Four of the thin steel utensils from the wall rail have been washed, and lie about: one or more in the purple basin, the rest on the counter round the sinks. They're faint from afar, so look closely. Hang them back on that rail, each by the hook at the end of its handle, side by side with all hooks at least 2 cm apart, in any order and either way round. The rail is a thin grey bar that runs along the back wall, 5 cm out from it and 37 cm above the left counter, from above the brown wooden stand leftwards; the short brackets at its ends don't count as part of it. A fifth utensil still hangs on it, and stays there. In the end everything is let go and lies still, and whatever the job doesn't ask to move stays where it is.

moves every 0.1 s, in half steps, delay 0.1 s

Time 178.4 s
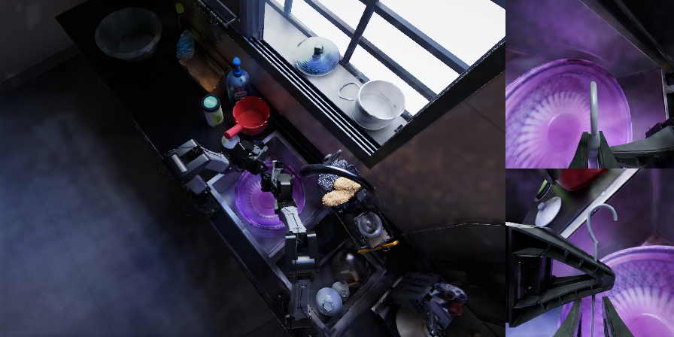C570 R513767339457553573586548515021 L517767345579562501552435446009

R502514494 L504492511
R502514494493502499500 L504492511
R502514494493502499500 L504492511
R505510488 L504492511
R510504482 L505492510
R516494466 L505492507
R523484449 L505492507
R527474433 L496486510
R536476422494500498500 L488480514507496498500
R533494438493502496500 L490476518508496497500
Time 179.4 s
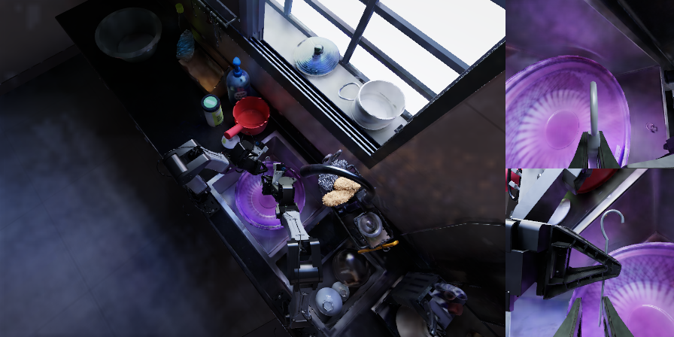C570 R514759332456552573586549516021 L516768344578563499553434447009

R527500436493502496500 L484460528520496499500
R522502426490500496500 L473456535527496502500
R520500419490500496500 L483440556543496506500
R519492424491500495500 L495434575555496510500
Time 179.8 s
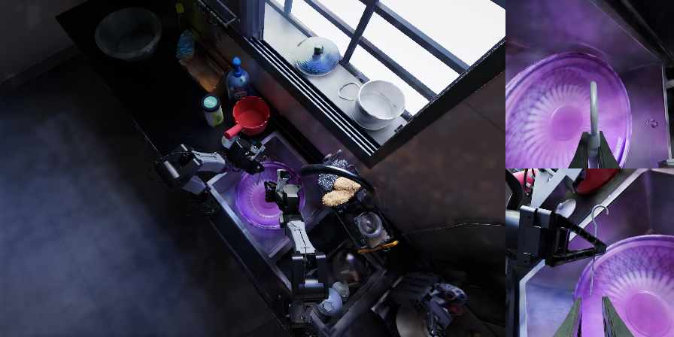C570 R517753323456551574585549517021 L511764345576565502554438443009

R515504434490500496500 L508424594556496512500
R514516441488502495500 L517410608559494509500
R513526448487502497500 L517408605556494506500
R514530454486502495500 L512406598548492502500
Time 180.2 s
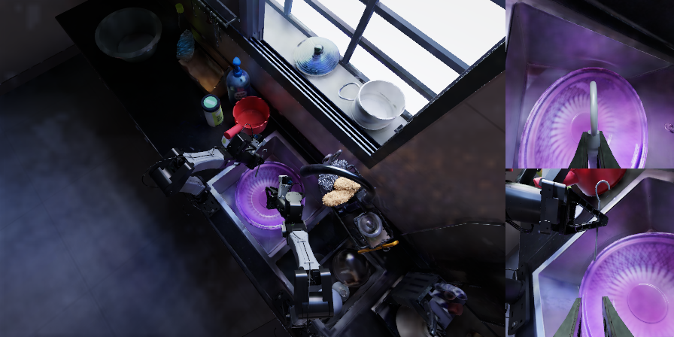C570 R517748316456550574585549518021 L512757354571569513557454432009

R513528458486502495500 L505400595541492499500
R513528461487502497500 L504394593536490495500
R512532465488502495500 L504408575532492494500
R512534468487502497500 L499406571528492492500
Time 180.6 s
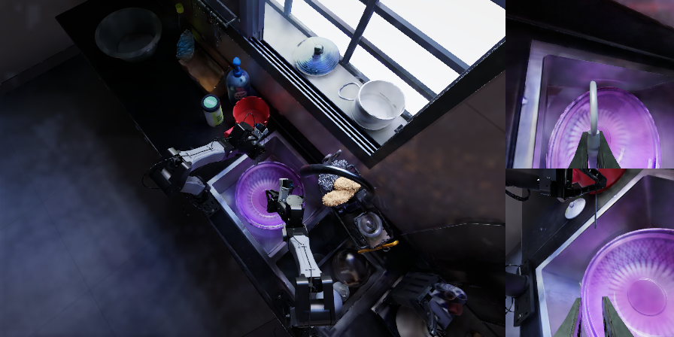C570 R517746313456550574585549518021 L513747364571567522558462428009

R511536469487502497500 L492400570525490490500
R511532469488502495500 L493386578527490487500
R512534471488502495500 L497398561525494487500
R511534475487502497500 L493398557522496487500
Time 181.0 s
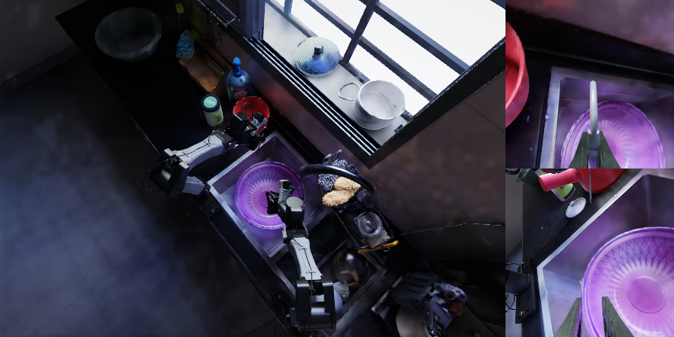C570 R517746312456550574585549518021 L512738373571564528560465429009

R510538477487502497500 L485396556520496486500
R511538478487502497500 L483382565522494484500
R511538478487502497500 L489400552520496486500
R511538478487502497500 L485402551522496487500
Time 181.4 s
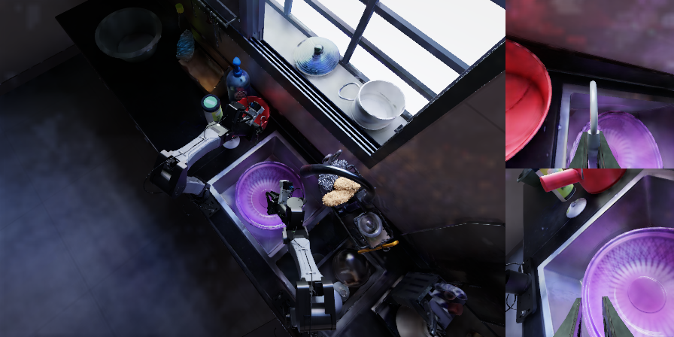C570 R517746312456550574585549518021 L510728380574559532560464429009

R511538478487502497500 L477404554520496489500
R511538478487502497500 L472394563520494489500
R510532482490502496500 L479410551519496490500
R508520491493502496500 L478422553519496493500
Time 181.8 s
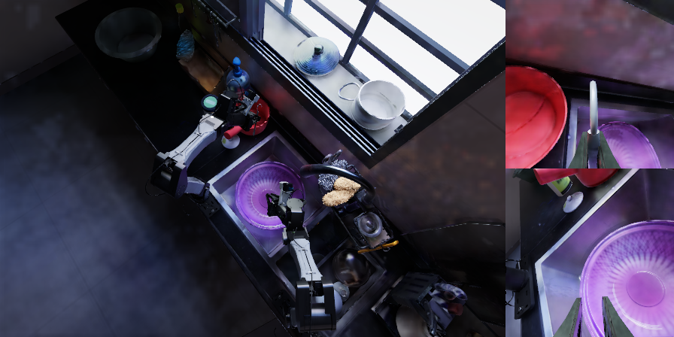C570 R518749310456553572586549516021 L506717387576554537560465429009

R505512494 L470428559518496494500
R505508497 L461418569521494494500
R506504500 L470428556520496496500
R506504500 L468432555521496497500
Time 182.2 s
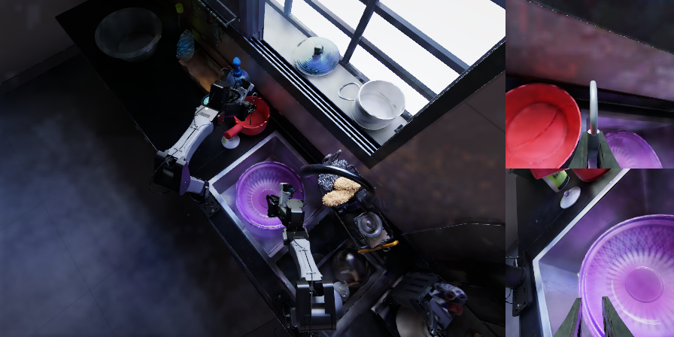C570 R518750309456555571586549515021 L501710396576550541562466429009

R506504500 L463436561521496500500
R504504501 L454432574523492501500
R504504501 L464438559521494500500
R506504500 L463442558521496500500
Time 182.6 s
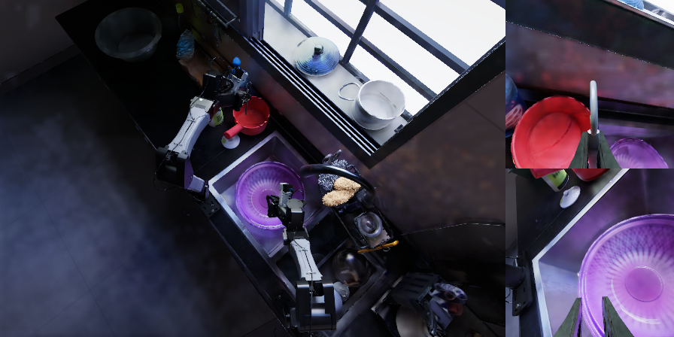C570 R518750309456555571586549515021 L495704405575548546563469429009

R504504501 L456444563523494501500
R504504501 L447440576524492503500
R504504501 L459448557521494503500
R504504501 L457448555521496503500
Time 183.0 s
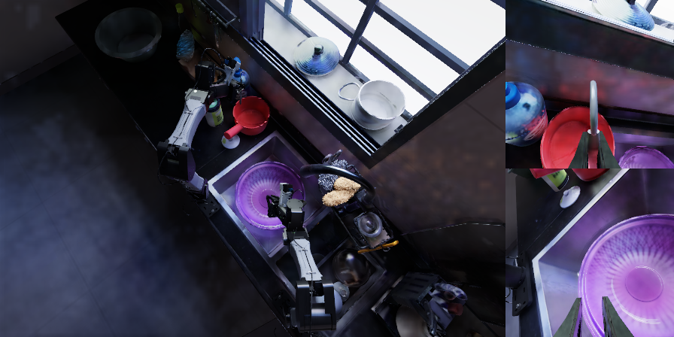C570 R518750309456555571586549515021 L489700414573545551566474429009

R504504501 L453448560521496503500
R504504501 L443444572524494503500
R504502501 L454452556520494501500
L454452553520496501500
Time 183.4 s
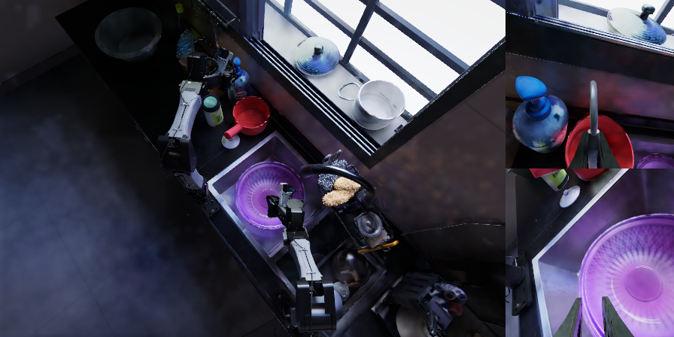C570 R518750309456555571586549515021 L482697423572542555567478430009

L450446557523496501500
L438440568526494501500
L451450550523496501500
L451448550523498501500
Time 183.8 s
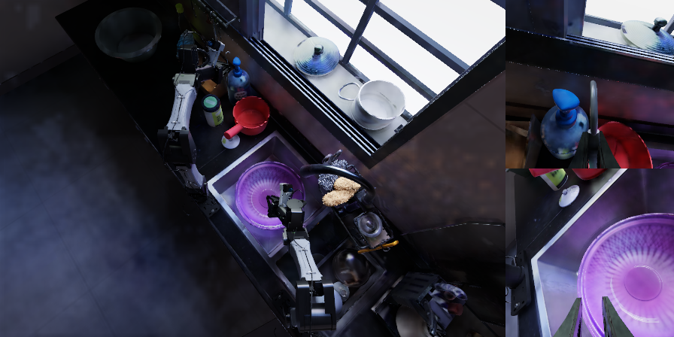C570 R518750309457555571586549514021 L474694432571538560569481430009

L449444556526498501500
L442442564527496502500
L441448568526496501500
L445448572526496501500
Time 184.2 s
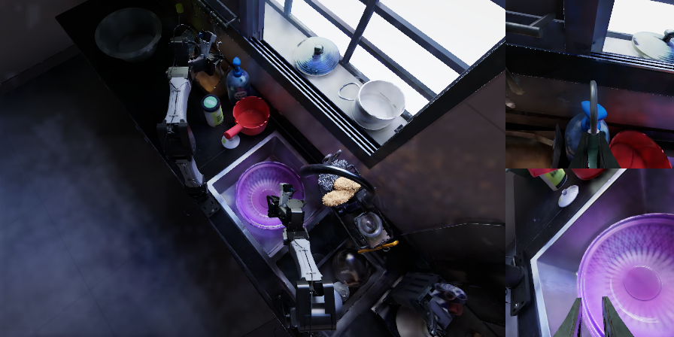C570 R518750309457555571586549514021 L467689441571532563569486429009

L454454558523498501500
L463460561521498503500
L472462563521498503500
L478466553519496503500
